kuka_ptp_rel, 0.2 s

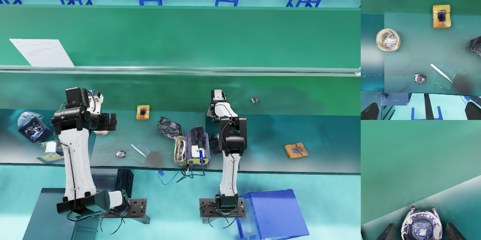R joints 0 127 92 -33 10 23, 505 -255 16, 37 -17 -91, -41 -91 0, 56. L joints 13 77 98 -83 5 11, 279 278 310, 48 2 -87, 1 -100 -1, 95. Camera -130 -38 976, 53 0 -85, 0 -100 0

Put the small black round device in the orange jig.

R: GRIP(41.9)
